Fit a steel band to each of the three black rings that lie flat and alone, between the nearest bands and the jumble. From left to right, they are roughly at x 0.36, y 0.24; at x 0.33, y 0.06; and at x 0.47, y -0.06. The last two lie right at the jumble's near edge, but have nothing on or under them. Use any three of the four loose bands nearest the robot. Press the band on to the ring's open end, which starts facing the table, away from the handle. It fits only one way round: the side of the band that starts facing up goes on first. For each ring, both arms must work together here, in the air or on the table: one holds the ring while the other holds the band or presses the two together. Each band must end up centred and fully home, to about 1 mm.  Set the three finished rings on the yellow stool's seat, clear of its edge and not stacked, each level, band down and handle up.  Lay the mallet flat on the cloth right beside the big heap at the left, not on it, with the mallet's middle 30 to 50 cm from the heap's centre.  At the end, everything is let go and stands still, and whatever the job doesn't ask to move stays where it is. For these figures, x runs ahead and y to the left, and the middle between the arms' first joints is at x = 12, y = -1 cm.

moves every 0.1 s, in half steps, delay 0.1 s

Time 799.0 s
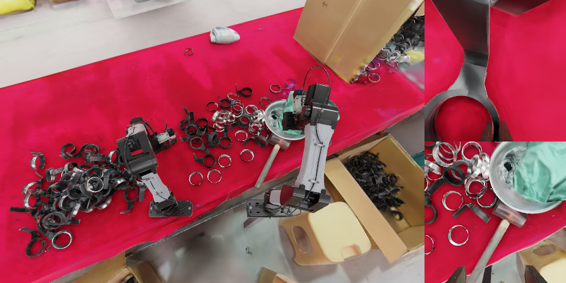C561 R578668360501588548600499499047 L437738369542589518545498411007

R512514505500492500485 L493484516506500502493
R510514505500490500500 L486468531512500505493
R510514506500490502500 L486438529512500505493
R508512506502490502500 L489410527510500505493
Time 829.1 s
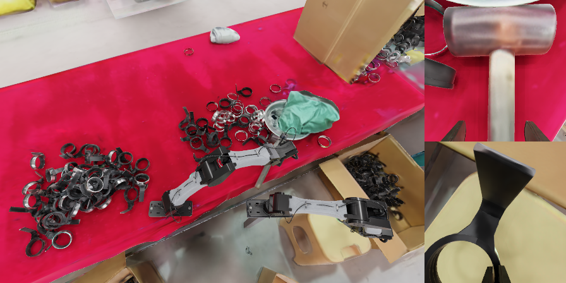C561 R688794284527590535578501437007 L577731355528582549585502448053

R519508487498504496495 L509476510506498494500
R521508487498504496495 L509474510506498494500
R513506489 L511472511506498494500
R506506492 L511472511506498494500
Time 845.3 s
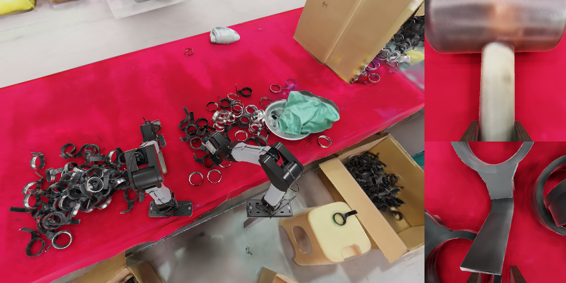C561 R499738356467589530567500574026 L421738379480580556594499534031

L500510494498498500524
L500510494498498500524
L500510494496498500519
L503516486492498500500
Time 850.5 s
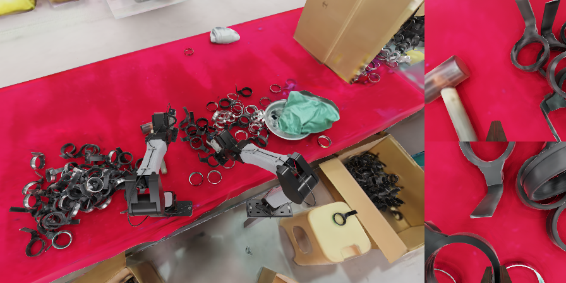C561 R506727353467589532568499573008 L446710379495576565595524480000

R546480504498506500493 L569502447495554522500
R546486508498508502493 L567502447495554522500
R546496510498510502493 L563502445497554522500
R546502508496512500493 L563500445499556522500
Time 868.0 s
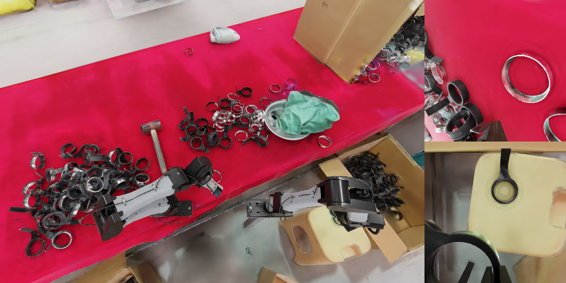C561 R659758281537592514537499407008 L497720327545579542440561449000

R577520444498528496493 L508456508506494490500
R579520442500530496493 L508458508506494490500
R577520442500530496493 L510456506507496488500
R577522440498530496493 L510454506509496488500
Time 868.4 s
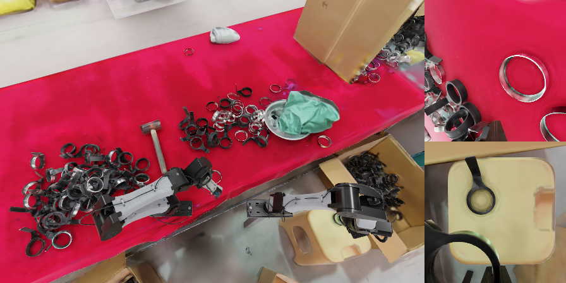C561 R669763272539592508524498403008 L497720326545579541440561448000

R575524440498530496493 L510454506509496488500
R575526440498530496493 L508456508506494490500
R569536443498528498493 L509458510506494490500
R565544447500526498493 L511456511509494488500
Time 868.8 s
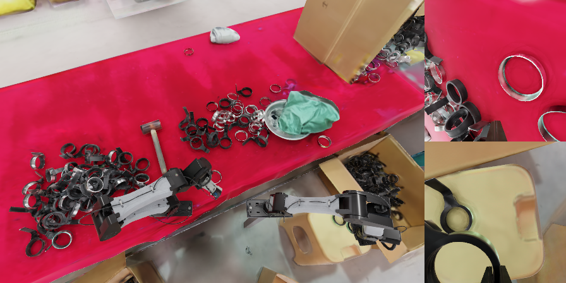C561 R680769263540592501509497400008 L496720325545579541440561448000

R557552451500526500493 L513454513509496488500
R546562460500522500493 L513454513509496488500
R536562470500516500493 L509464510506496490500
R529556477500512498493 L504480506504498494500
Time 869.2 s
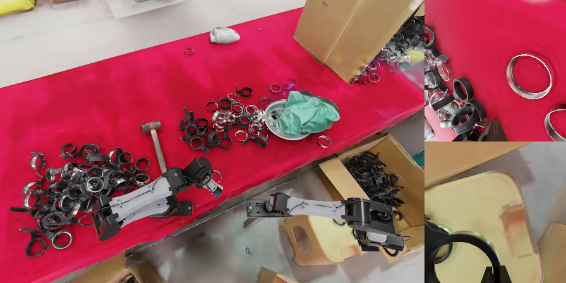C561 R687780256539592497498497400008 L497716326547577544443564449000

R529544479498510496493 L502492502
R529522481498508496493 L502496500
R525516485498506496493 L502496500
R523514487498504494493
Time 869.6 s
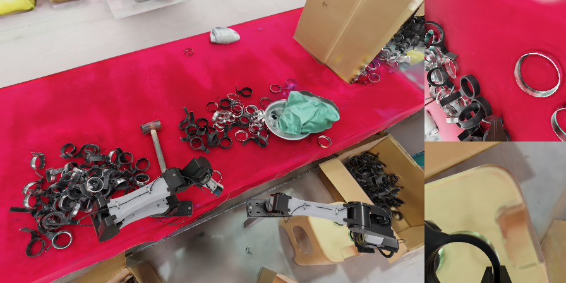C561 R689788255538592495494497400008 L498714327548575545445566450000

R518520491
R514520493
R516516493
R520512491
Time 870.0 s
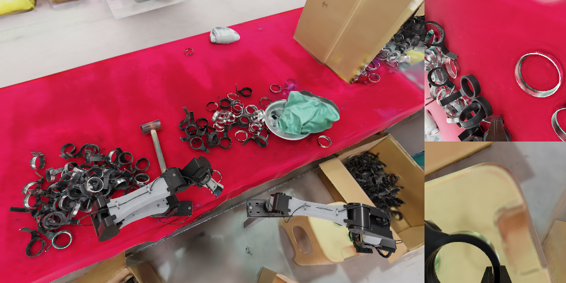C561 R689792254539592495493497400008 L498714327548575545445566450000

R522510491
R518512491
R516508493
R516504493
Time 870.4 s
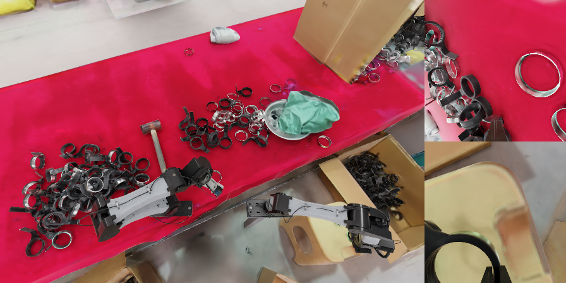C561 R689794254539592494493497400008 L498714327548575545445566450000

R518498491
R520494491
R518496491
R518496493
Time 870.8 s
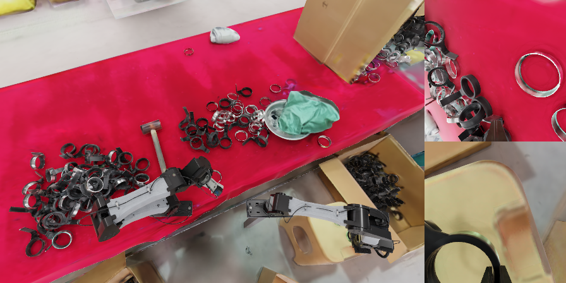C561 R690795254539592494493497400008 L498714327548575545445566450000

R512498495
R506500496
hold
hold
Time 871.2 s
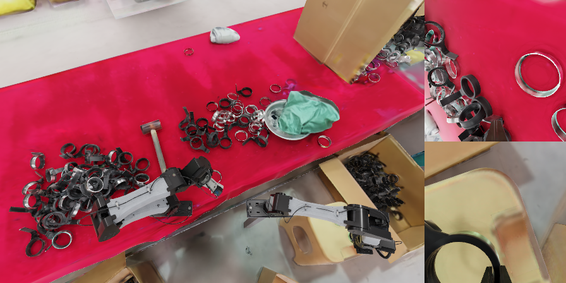C561 R691794253540591494492497400008 L498714327548575545445566450000

hold
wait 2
R500514500
R500530500
R498542502
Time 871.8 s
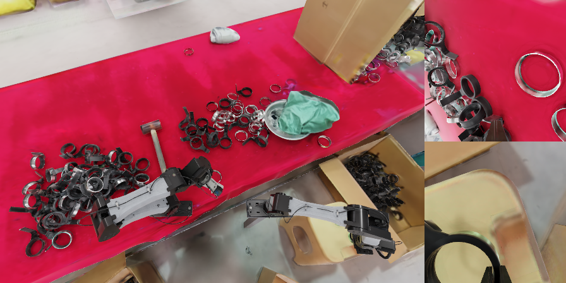C561 R692795253541591494492497400008 L498714327548575545445566450000

R494542502
R496532502
R500514500
R504510500
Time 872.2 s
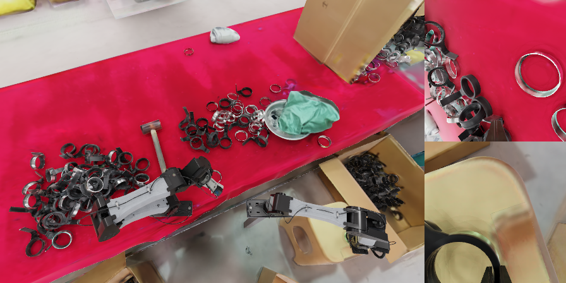C561 R691802253540592494492497400008 L498714327548575545445566450000

R504510498
R502516500
R498514502
R498516502
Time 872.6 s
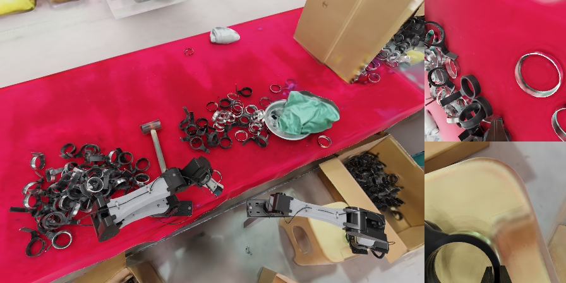C561 R692804253541591494492497400008 L498714327548575545445566450000

R500514500
R500510500
R498506502
R500500500500500500531
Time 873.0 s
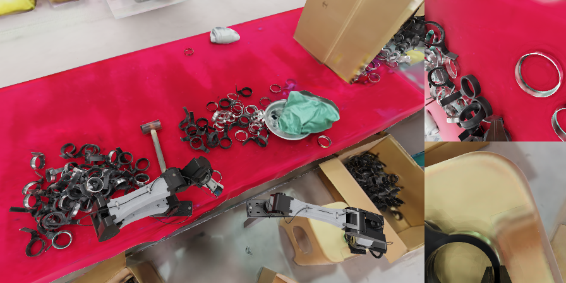C561 R691806253540591494492497400008 L498714327548575545445566450000

R500500500500500500531
R500500500500500500521
hold
hold
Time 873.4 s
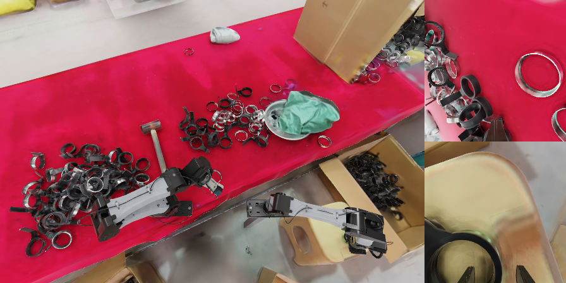C561 R692806253541591494492497400038 L498714327548575545445566450000

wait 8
R518468495498500496500
R537438490497500490500
R526396499497498490500
R514356509497494490500
R486342533499488490500
R467356554499482490500
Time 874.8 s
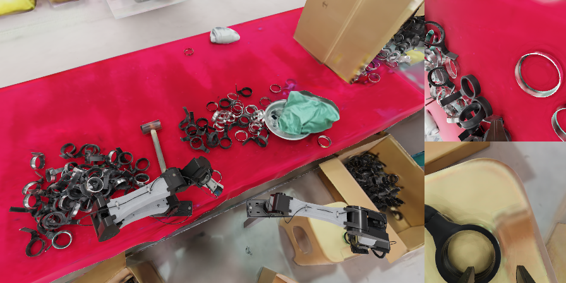C561 R690797253541591494492497400038 L498714327548575545445566450000

R447398565498480494500
R442430575500476498500
R446442575502476498500
R450436570502476496500
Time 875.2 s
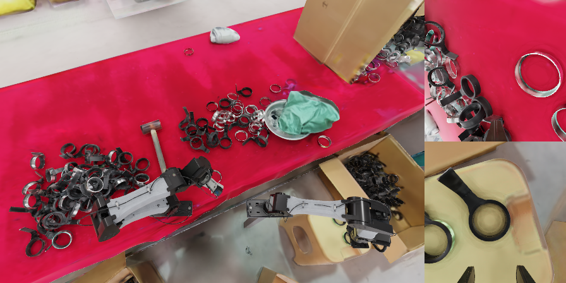C561 R681784261542591495498496400038 L498714327548575545445566450000

R457430568500476494500
R459428568500476492500
R457432568500476492500
R450436570502478494500
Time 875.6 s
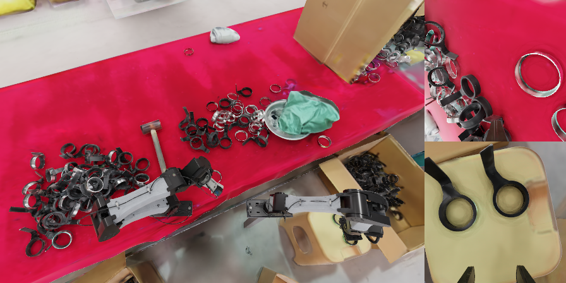C561 R671777269542591499506496400038 L498714327548575545445566450000

R449438567502478494500
R451438568502478492500
R449440567502478492500
R446442569502478494500
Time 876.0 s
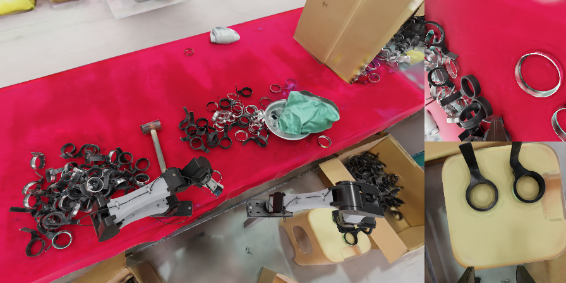C561 R662770278542591503514496401038 L498714327548575545445566450000

R444444569502478496500
R444444569502478496500
R439448567504478496500
R435452567504478498500
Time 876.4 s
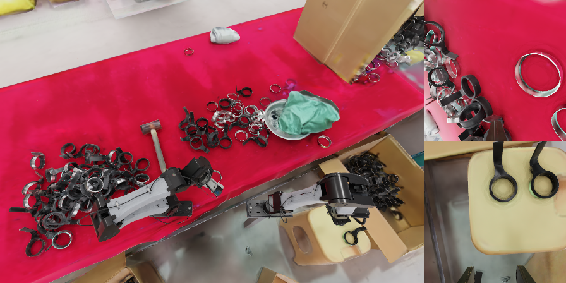C561 R654762287544590506523496403038 L498714327548575545445566450000

R431454567504480500500
R433456567504480498500
R433456565504482498500
R431458561504482500500
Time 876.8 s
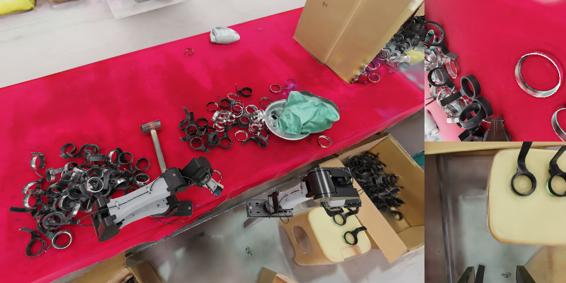C561 R644755297543590511533496406038 L498714327548575545445566450000

R431460559502484500500
R431460557502484498500
R429462556502486500500
R429464552502488500500
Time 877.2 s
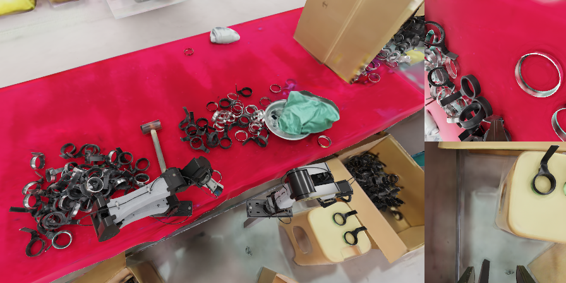C561 R634748307541589517542498409038 L498714327548575545445566450000

R431464551502488500500
R431466549500490500500
R432468547500490500500
R432470547500490500500
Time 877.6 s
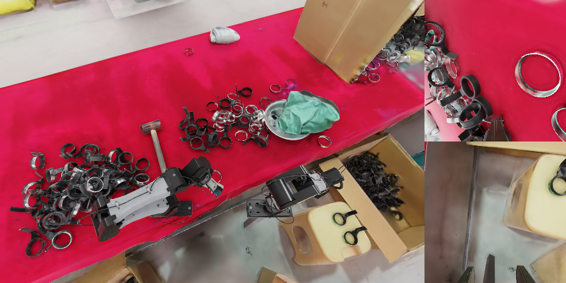C561 R624742317539589522551498414038 L498714327548575545445566450000

R432470543500492500500
R434470543500492498500
R438466543502492496500
R442462545502494496500
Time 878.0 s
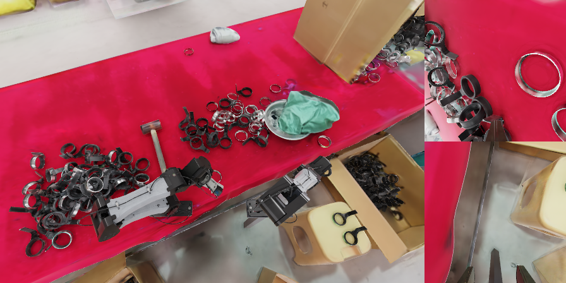C561 R612737326536590524559498419038 L498714327548575545445566450000

R446458545504494496500
R447454549506494494500
R445452549506494494500
R446456547506494494500
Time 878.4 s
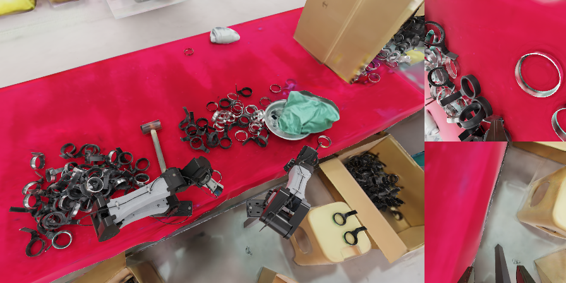C561 R601733333533591526566498425038 L498714327548575545445566450000

R444456547508494494488
R440460545506492494488
R440462543506492496494
R438466541504492496500
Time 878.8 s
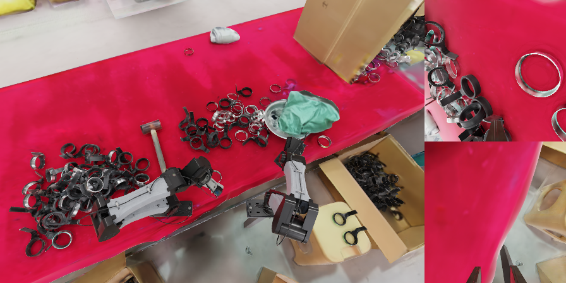C561 R589728342531590531573498432027 L498714327548575545445566450000

R436468539504492496500
R434470539504490496500
R434472537506490496500
R432474535506488496500
